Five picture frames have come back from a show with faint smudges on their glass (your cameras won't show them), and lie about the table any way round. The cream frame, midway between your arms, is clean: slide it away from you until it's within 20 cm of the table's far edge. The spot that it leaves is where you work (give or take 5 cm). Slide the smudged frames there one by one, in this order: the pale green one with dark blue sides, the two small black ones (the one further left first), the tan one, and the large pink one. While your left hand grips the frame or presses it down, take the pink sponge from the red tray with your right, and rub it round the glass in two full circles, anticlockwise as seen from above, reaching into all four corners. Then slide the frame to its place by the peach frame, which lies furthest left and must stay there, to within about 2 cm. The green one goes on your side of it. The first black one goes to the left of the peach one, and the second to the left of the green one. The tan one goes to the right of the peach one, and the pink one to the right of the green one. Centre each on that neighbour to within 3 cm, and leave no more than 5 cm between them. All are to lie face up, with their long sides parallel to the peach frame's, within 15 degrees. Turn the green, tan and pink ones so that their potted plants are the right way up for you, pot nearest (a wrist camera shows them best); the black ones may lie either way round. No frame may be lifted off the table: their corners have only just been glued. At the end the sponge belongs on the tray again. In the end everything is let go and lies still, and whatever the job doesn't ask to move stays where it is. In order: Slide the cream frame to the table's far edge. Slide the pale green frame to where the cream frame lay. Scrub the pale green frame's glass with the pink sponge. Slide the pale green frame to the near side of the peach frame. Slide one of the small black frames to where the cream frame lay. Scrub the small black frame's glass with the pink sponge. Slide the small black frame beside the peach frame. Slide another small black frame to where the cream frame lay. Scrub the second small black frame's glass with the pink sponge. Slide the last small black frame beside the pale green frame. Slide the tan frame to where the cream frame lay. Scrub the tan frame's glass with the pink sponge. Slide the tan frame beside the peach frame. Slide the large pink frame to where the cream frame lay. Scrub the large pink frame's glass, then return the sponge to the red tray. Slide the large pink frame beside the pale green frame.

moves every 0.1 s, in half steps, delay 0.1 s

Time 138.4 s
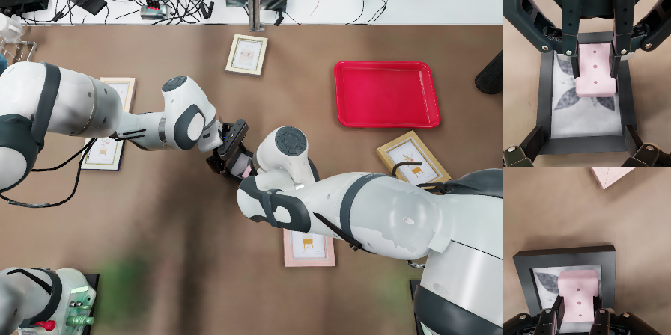C569 R495740335476596514448500414035e566604256 L482743344538590478449500414089e394605300

R501506498 L495516493
R500504496 L495516493
R502504497 L495516493
R502504497 L495516493
R502504497 L495516493
R502504497 L495516493
R502488497 L495502493
R502474497 L495486493
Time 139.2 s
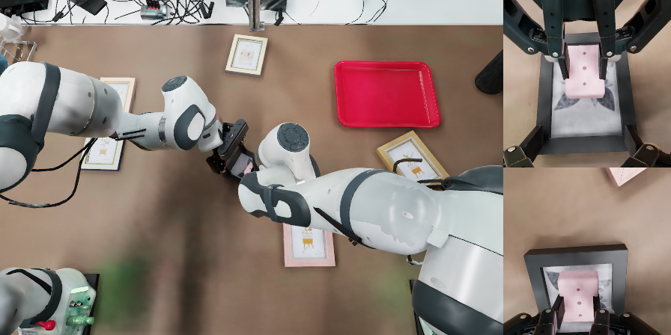C569 R495740336476596515448501414035e567603257 L482743344538590478449500414089e393605300

R511450502498496499490 L498460492496494502500
R522436510498492499490 L503438495495486504500
R552456525499482495490 L510454490489470512485
R572482535500470493490 L514484487486456517485
R602502552500460493490 L522504485484444521488
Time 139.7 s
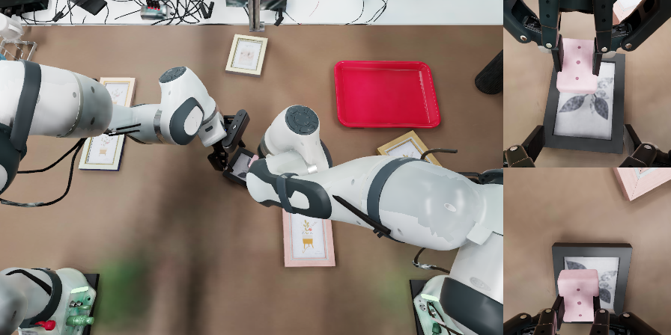C569 R502730339477597512458501409035e574597258 L483734342536591478465491407082e393599294

R616496559497452494490 L526502487483436522500
R625492563497448494490 L526500487483434525500
R621494562497446494490 L526500487483434525500
R617500560498448496490 L526500487484434523500
R619498561497448498490 L525502489485432522500
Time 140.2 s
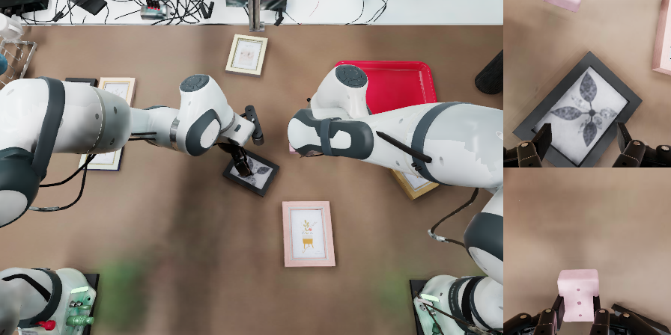C569 R533730355481598501503502400035e584593270 L490734338528594483529474408075e402600288

R622494565496446500490 L524502486488432521500
R620494564496446500490 L525502484491432520500
R619498566496448500490 L526502487491432520500
R618502563496448500490 L525502489491432520500
R617498565494446503490 L525502489492430518500
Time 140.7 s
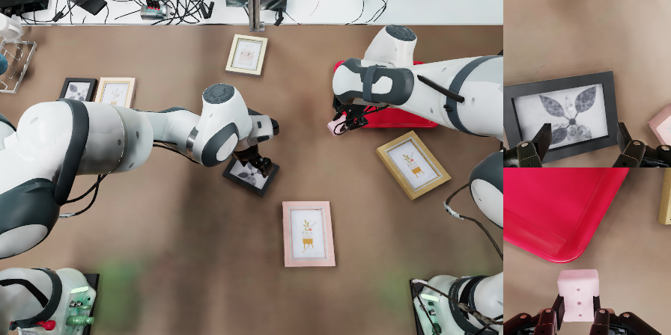C569 R566730372485598489551499414035e593596283 L497734334520597488583477450075e410601280

R621496567493446505490 L526502487493430517500
R617496565493450505490 L527502485496430516500
R612498562494452506490 L525502489496430516500
R592500553494458506490 L526502487496430516500
R582502547495466504490 L523502488498430515500
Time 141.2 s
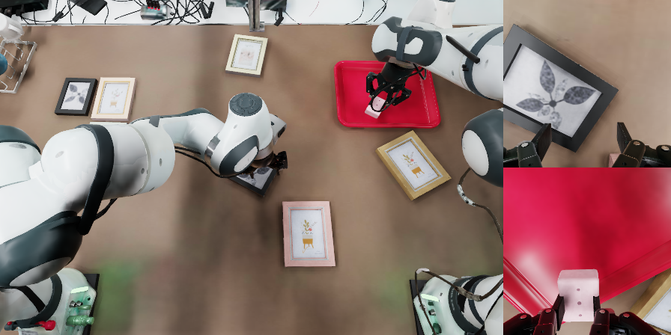C569 R596730388488597478585498448035e601605298 L504734331512599493598489516075e418605273

R554524531496476502490 L525502489501430514500
R533542519498484503490 L527502485501428514500
R516544509499492502490e514528524 L525502489500432512500
R505532507 L523502492501438510500
R502516504 L517510491502452508500
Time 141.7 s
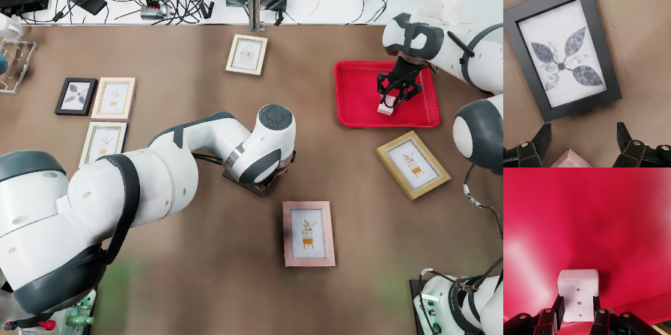C569 R607739394490596474593500462035e605614307 L511734327503600498568499574075e425610266

R503514502 L514518492503462506500
R503508502 L506526497501478503500
L503524499500492500500
L499512502
L501506498
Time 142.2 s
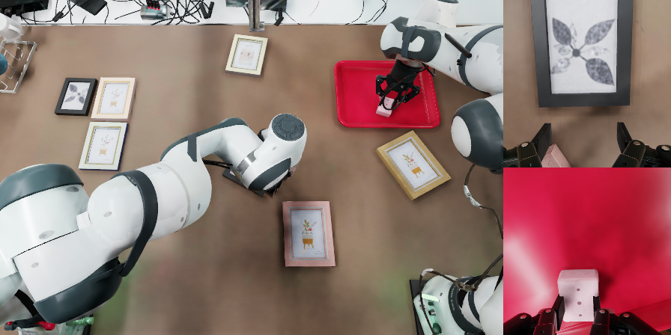C569 R607741394490596474593499463035e606616308 L513738326500600501548500588075e429615263

L501502498
hold
hold
hold
hold
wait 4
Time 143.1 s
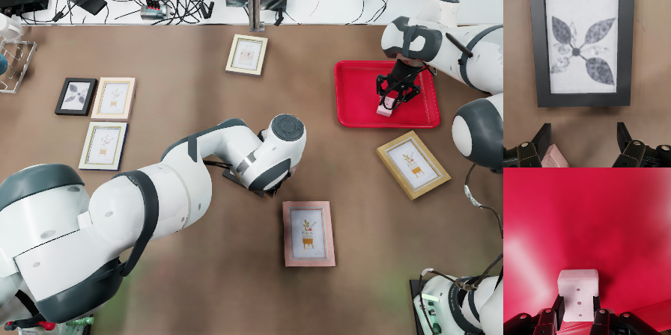C569 R607741395490596474593500462035e606616308 L513739326500600500548500588075e429615263

R500500500500500500537 L500510500
R500500500500500500537 L501520498
R500500500500500500537 L500528500
R500500500500500500529 L502530501
R500500500500500500521 L494520506
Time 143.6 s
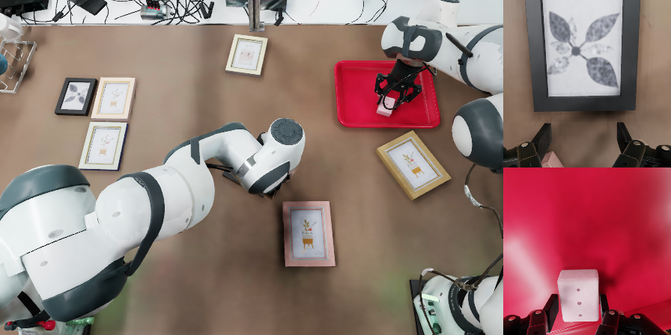C569 R607741395490596474593500462055e606615308 L513743326500600500548500588075e430617264

R500500500500500500512 L487512511
R501486498 L481502517500494500500
R502472497500498500500 L479500520500488500500
R510462487502484504517 L468500532500476500500
R517464478506472506517 L457500542500466500500
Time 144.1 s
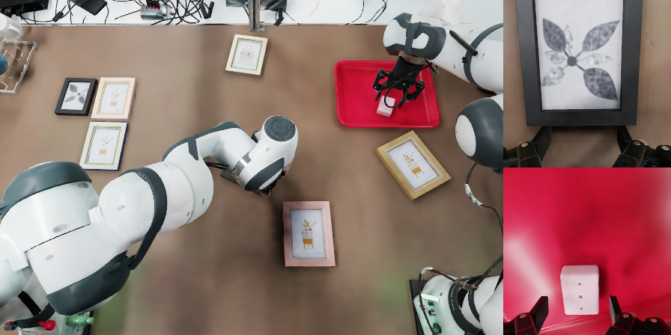C569 R607737394489596475594501465073e607613307 L509746330500600500541500591075e430618266

R527484465509454508515 L445498547500464500500
R534498457513440510506 L443496543500464500500
R538508450515434511500 L438498536500464500500
R542504448515430511500 L435498532500464500500
R541500449513430510500 L432498526500466500500
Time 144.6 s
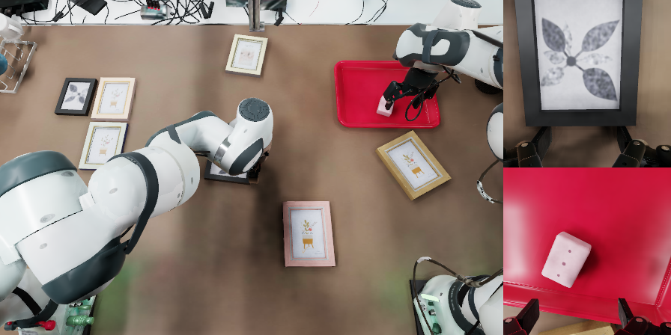C569 R615734385492598480598511517088e611602299 L495746342500600500508500600075e427615269

R538500450513430510500 L431496520500468500500
R540502451514430508500 L429498515500470500500
R541502449514430508500 L427498511502472501500
R539502448512430507500 L426498504502474501500
R541502449511430504500 L427498499500476500500
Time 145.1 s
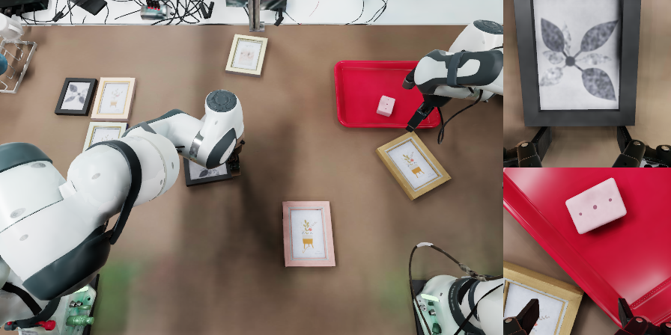C569 R625734372495599487564513576088e618592289 L476746347500600500479500598075e422609269

R540502451511428502500 L426496492500480500500
R538502450511428502500 L425496489500484500500
R538502450510430503500 L428496482500486500500
R541502449511430502500 L430498478500488500500
R536500454509434501500 L431498476502492501500
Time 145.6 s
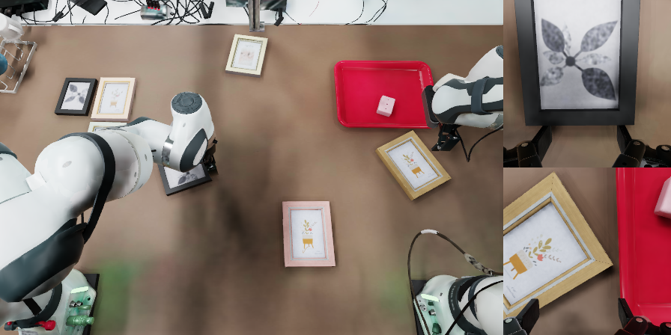C569 R635735359498600495499505600088e624586280 L457746345500600500463500593075e416601268

R531500458507440500500 L430498474502494501500
R524510470505454499500 L436498475500494500500
R520520477505468499500 L444498477
R510528487503482499500 L465498485
R506526497500494500500 L476498489
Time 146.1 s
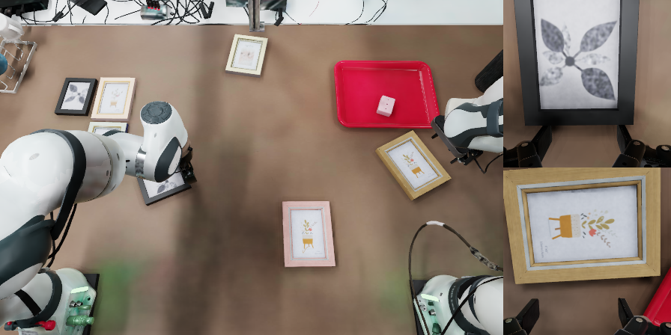C569 R642737350500600500456500590088e627583275 L441746339500600500459500591075e410595267

R502514504 L491498495
R500506504 L497498498
hold
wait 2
L490498494
L480500491500502500500
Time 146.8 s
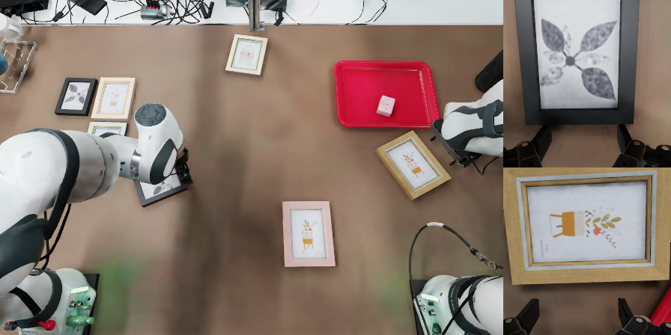C569 R642740350500600500455500589088e627584278 L439745338500600500459500591075e408593267

L458500481500506500500
L444500473500506500500
L433498464500510500500
L436498463500514500500
L436500463500518500500
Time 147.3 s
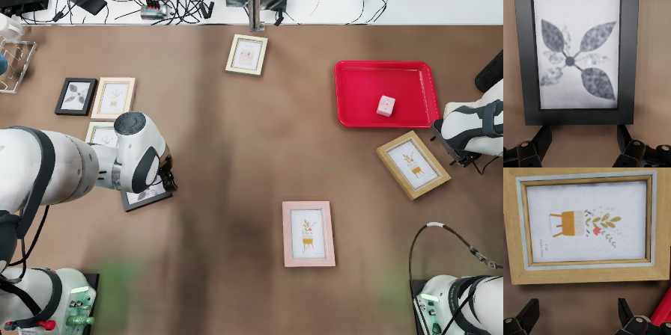C569 R642740350500600500455500589088e627584278 L426745332500600500465500594075e401589267

L437500466500522500500
L437498466501526498500
L437498466501526498500
L432498470500526500500
L433500473499526502500
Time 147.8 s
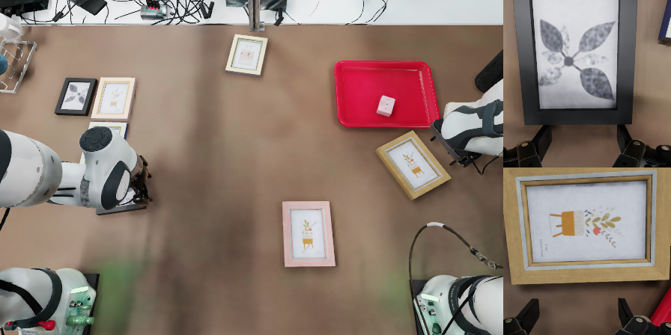C569 R642740350500600500455500589088e627584278 L409745323500600500487500599075e390584267

L432498482500522500500
L430498485500520500500
L426498492498516499500
L429498496498512499500
L428498500500510500500
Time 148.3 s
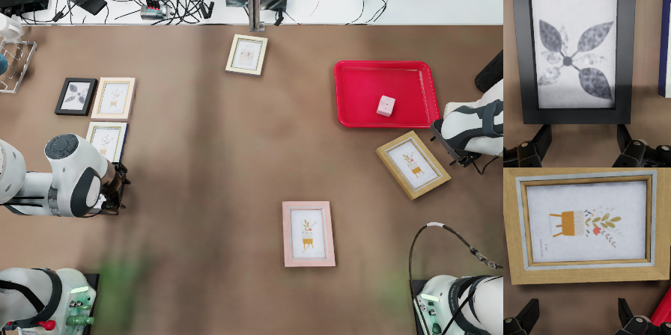C569 R642740350500600500455500589088e627584278 L391745319499600499505501600075e380581268

L429500499500508500500
L427500502
L426500508498502499500
L431498509500504500500
L431500509
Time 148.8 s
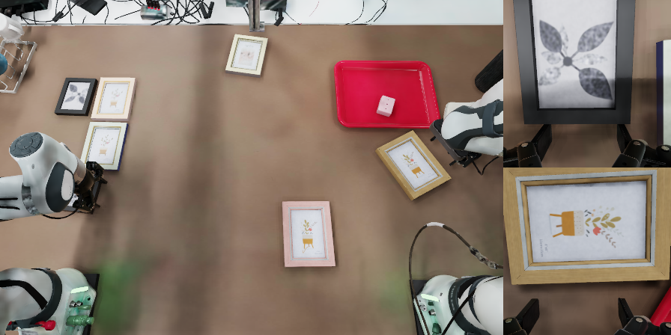C569 R642740350500600500455500589088e627584278 L372745319499600498510502599075e372580270

L428500505501508498500
L427500502499514497500
L428498500499520497500
L431498500500524500500
L428500500501524498500
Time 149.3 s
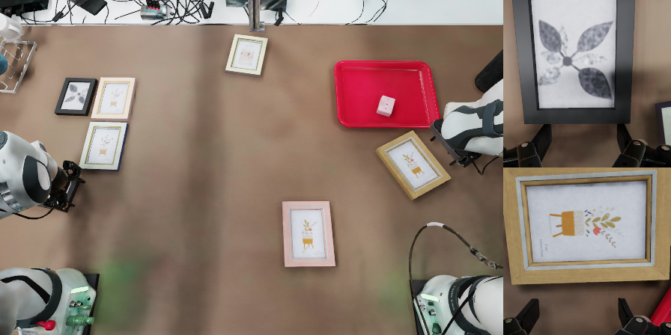C569 R642740350500600500455500589088e627584278 L353745320500600498523502597075e366580273

L429500503501524498500
L428502509500524500500
L429502515500522500500
L430502517500520500500
L431500520501520498500
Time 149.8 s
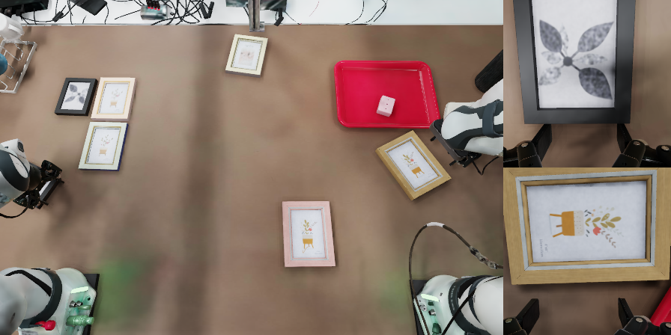C569 R642740350500600500455500589088e627584278 L334745322500600499544501590075e361581276

L434502527500516500500
L434502531500512500500e498516536
L444502533500508500500
L453502530
L468502519
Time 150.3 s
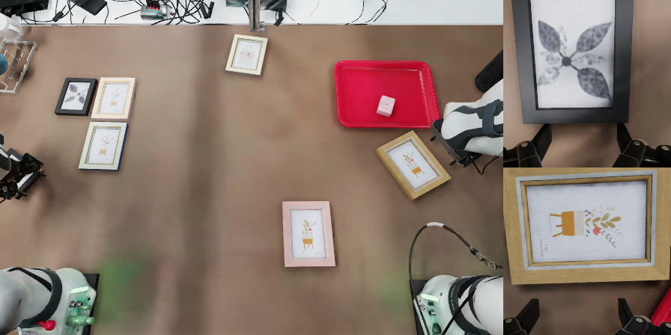C569 R642740350500600500455500589088e627584278 L317745329500600500554500584075e359584283

L479502513
L496502507
L498502503
hold
hold
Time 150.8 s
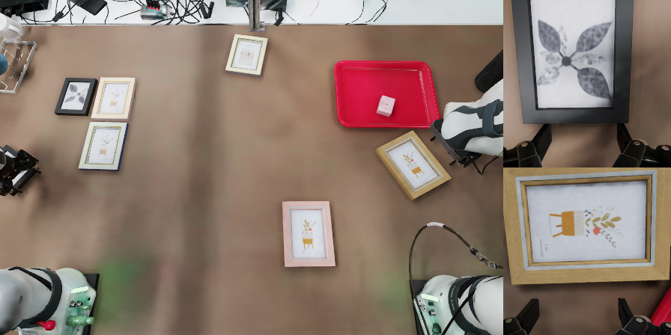C569 R642740350500600500455500589088e627584278 L313745331500600500554500584075e358585285

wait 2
L505486499
L510472494
L510460490500508500500
L503462486500516500500
L482478487500532500515
L466494492500546500515
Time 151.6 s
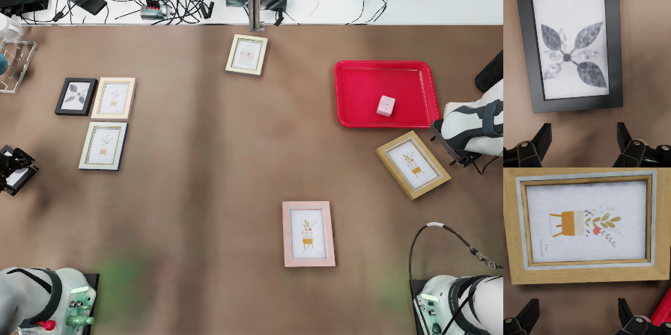C569 R642740350500600500455500589088e627584278 L314738330500600500563500578076e356581276

L448504491500562500512
L445502496498572499500
L440500496498574499500
L440500496500576500500
L441502494501576498500
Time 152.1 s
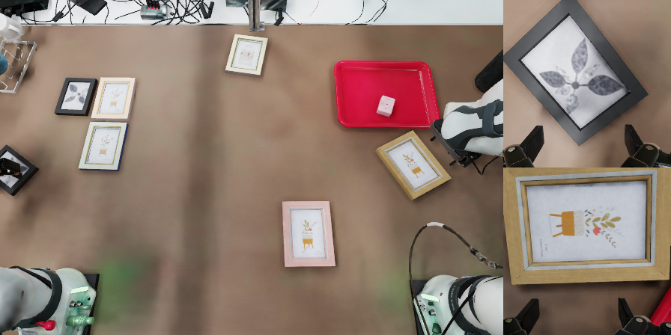C569 R642740350500600500455500589088e627584278 L300738328500600500597500525089e352582278

L441500494501574498500
L445500496500568500500
L451500497500564500500
L461504496498552499500
L465502496498540499500
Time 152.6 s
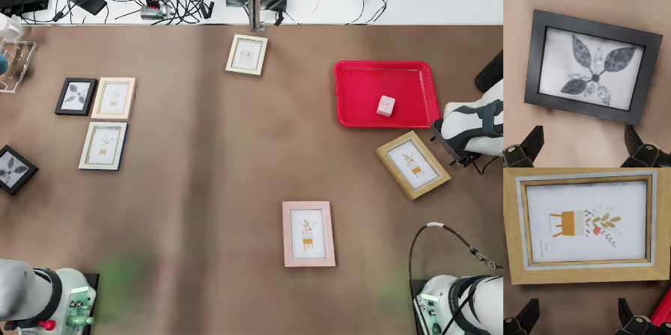C569 R642740350500600500455500589088e627584278 L286738327500600500592500460089e346585281

L480506498500526500500
L490510501500514500500
L496508500
L497502501
L500498500
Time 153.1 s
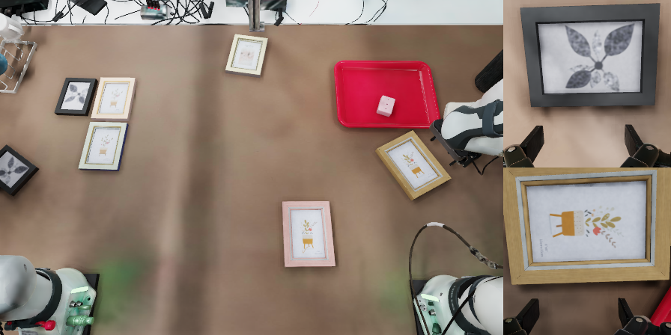C569 R642740350500600500455500589088e627584278 L282740326500600499583499445089e344586283

hold
L502508501
L502518501
L501530503502498501500
L500534504
L505524512
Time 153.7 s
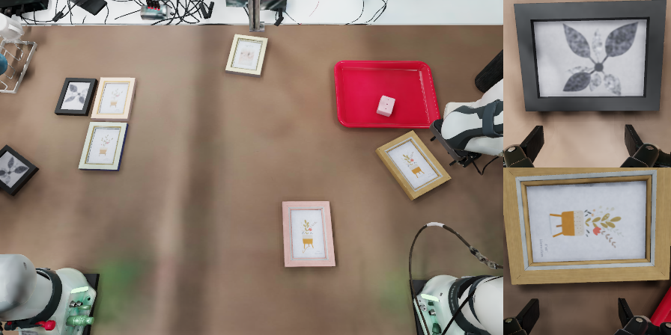C569 R642740350500600500455500589088e627584278 L282744326500600500584500446089e343588286

L508514518
L508506526500504500500
L510506527500508500500
L513504533498514499500
L514500536498518499500
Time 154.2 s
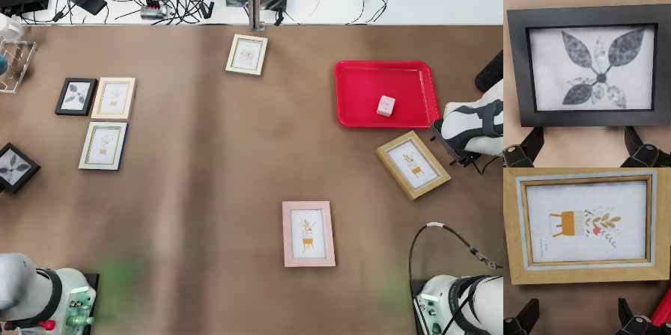C569 R642740350500600500455500589088e627584278 L284747332500600500581500442089e342591290

L514498536500518500500
L515500534500518500500
L518502533499520502500
L519502536499520502500
L520500534500520500500
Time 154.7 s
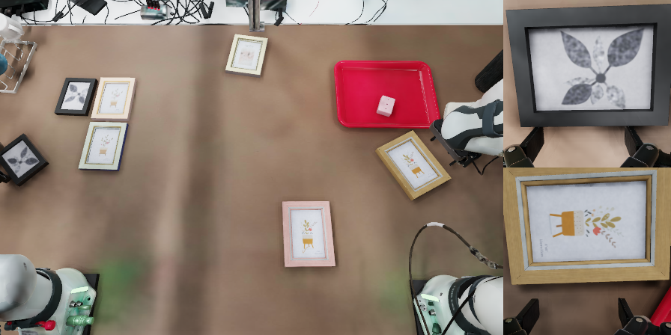C569 R642740350500600500455500589088e627584278 L289747341500600500569500428089e344592293

L519500532500520500500
L521500533498520499500
L522502534498520499500
L523500532500520500500
L523500529499522502500
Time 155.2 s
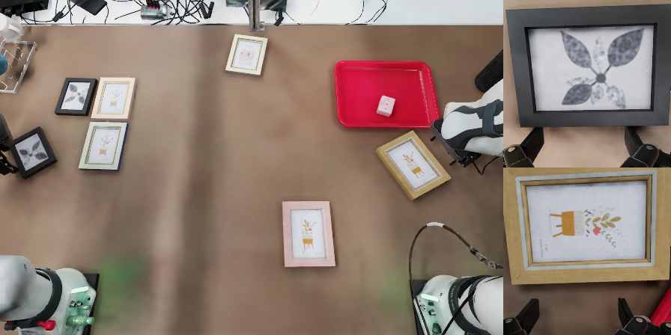C569 R642740350500600500455500589088e627584278 L295747350501600500554500416089e345593295

L526500527499522502500
L525500528500522500500
L526502524500522500500
L524500523500522500500
L526500524499522502500
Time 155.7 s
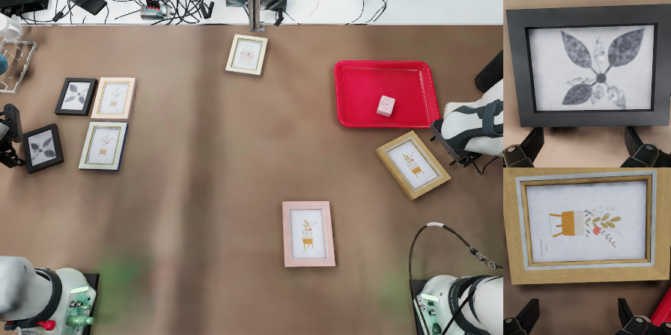C569 R642740350500600500455500589088e627584278 L301747357500600500535500406089e347594296

L527500522499520502500
L526502519498520499500
L527502518498522499500
L524500518500522500500
L528500516500522500500
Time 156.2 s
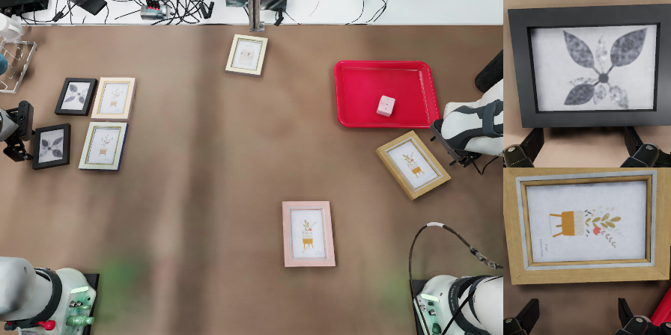C569 R642740350500600500455500589088e627584278 L309747363500600500515500401089e349594297

L529500514500522500500
L527500513499520502500
L522500510499514502500
L518500505500508500500
L506500501
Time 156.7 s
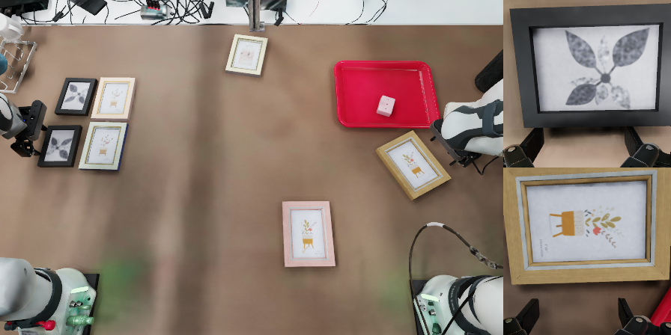C569 R642740350500600500455500589088e627584278 L316747366500600499498499400089e350594298

hold
hold
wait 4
R501508498 L496484500
R501518498 L493470500
R501530498 L495446497
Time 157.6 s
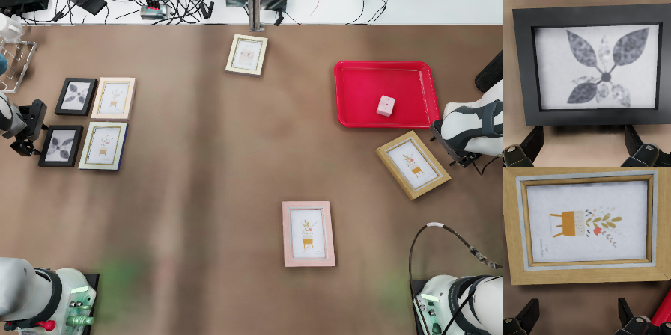C569 R643741350500600500455500589088e627585279 L316745366500600500497500400089e351593296

R499532497 L501434494499498502500
R491522495 L534448489499490502500
R483512493 L563470483497484501500
R478504485500506500500 L601494480497480501500
R478502478500514500500 L618494480499476502500
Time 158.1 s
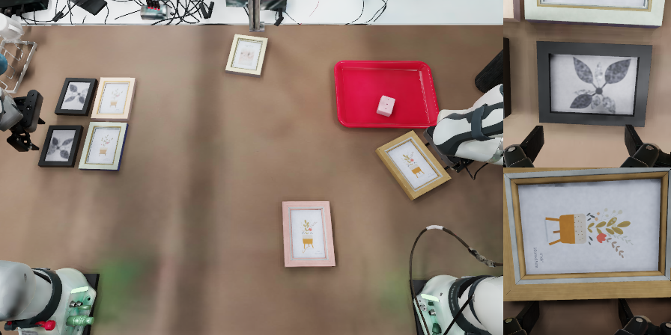C569 R641747348500600499456500590088e626587283 L325733364501600499506499400089e355586286

R466498467501524498500 L630494475502474501500
R453496457503532499500 L628494474502472501500
R438496455502534501500 L628496474499472502500
R436496459500534500500 L631496476499472502500
R433496468500530500500 L630496478500472500500
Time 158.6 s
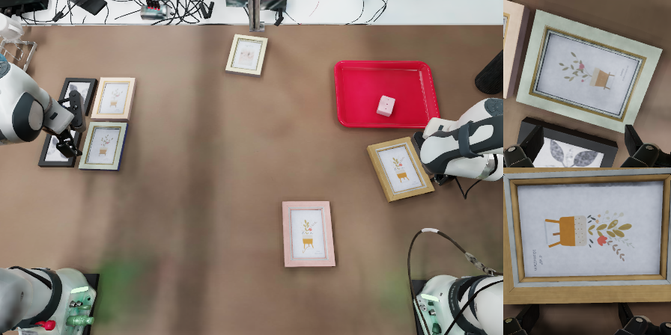C569 R629747339500600500480500598088e623585279 L359732358501600499531499405089e363582278

R426496472500528500500 L627496476502472501500
R500500500500500500500 L500500500500500500500
R500500500500500500500 L500500500500500500500
R544500507500516500500 L490500501500490500500
R503500502 L551498492
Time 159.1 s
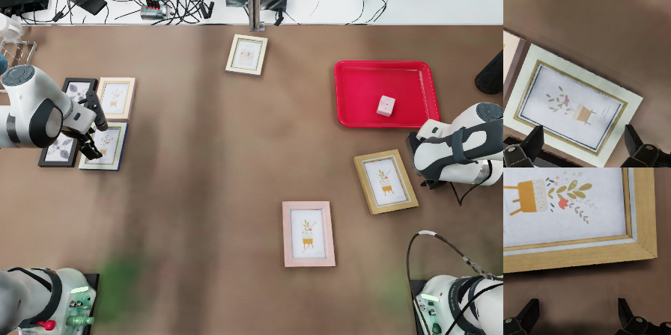C569 R627748337500600500491500600088e621585278 L373732355501600500543500410089e366581276

R480500498 L507502500
L479502504
R507498500
L504502500
hold
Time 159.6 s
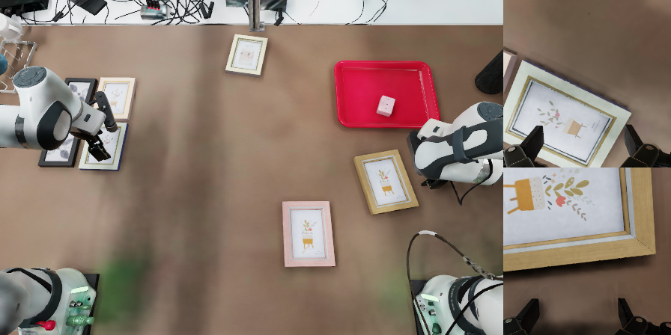C569 R626748337500600500492500600088e621585278 L377732355501600500543500410089e367581275

hold
hold
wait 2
R494500490500498500500
R489500480500496500500
R479498465500492500500
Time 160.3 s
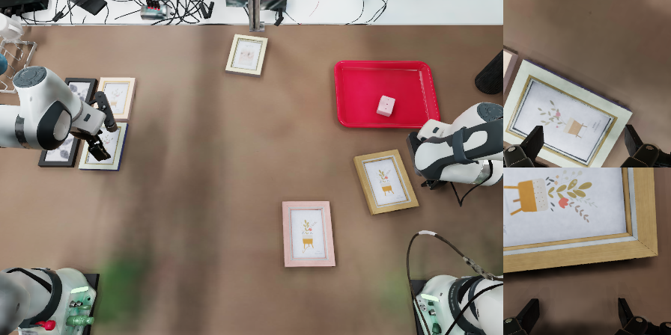C569 R626747335500600499491501600088e621584277 L377732355500600500543500410089e367581276

R474498457500488500500
R474498462500490500500
R475498474503494499500
R476498486501500498500
R475500488500506500500
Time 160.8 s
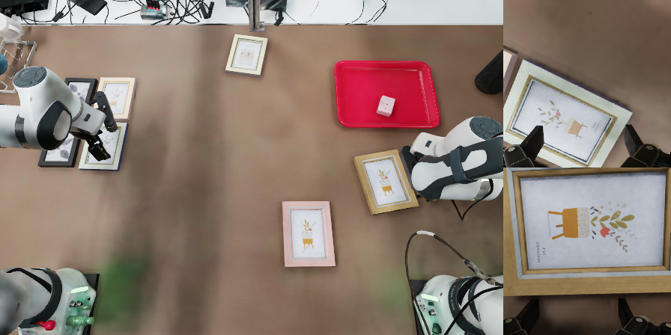C569 R619747327500600500483500599088e620582273 L377732355500600500543500410089e367581276

R470500485500518500500
R464500479500526500500
R453500478500528500500
R454500480502530501500
R456500484502532501500
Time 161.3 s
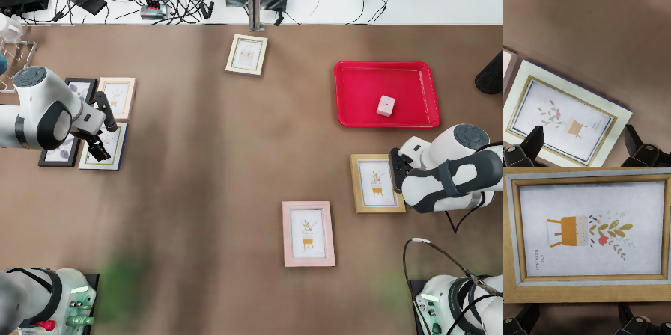C569 R610747322500600499503501600088e617582270 L377732355500600500543500410089e367581276

R452500484500532500500
R449500489500530500500
R451500493500530500500
R450500494500532500500
R448502498500532500500
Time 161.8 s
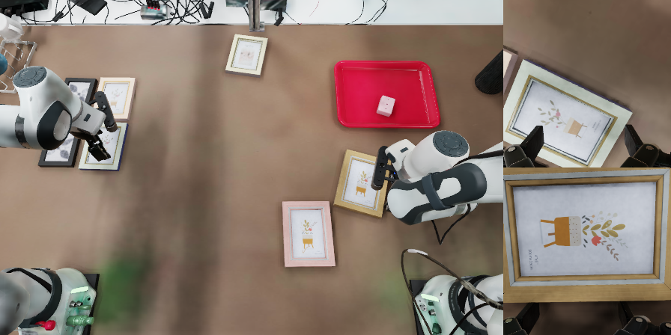C569 R597747318500600500533500594088e612582268 L377732355500600500543500410089e367581276

R448502507500526500500
R448504514498520499500
R450502522498510499500
R451502529
R456504532501496498500
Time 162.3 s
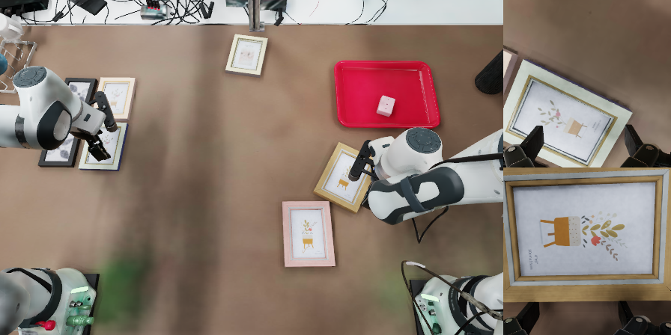C569 R583747321500600499549501587088e606583268 L377732355500600500543500410089e367581276

R455504534501490498500
R453504533500488500500
R453502533500488500500
R453504533498488499500
R452504532498488499500
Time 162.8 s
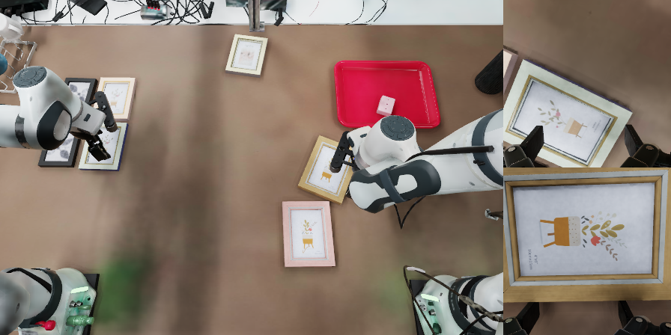C569 R571747329500600500540500592088e600586272 L377732355500600500543500410089e367581276

R450504531500490500500
R450504527500492500500
R449504521500494500500
R445504524498496499500
R446504522
